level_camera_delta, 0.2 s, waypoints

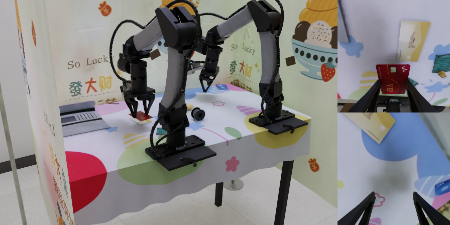R 179 466 1490, -10 98 15, 34 -11 93, 75. L -103 465 1156, 2 100 -2, 78 0 63, 52. Camera 523, 0 37 93, 100 0 0

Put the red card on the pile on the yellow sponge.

R514491532507518508501 L527490530501526500495
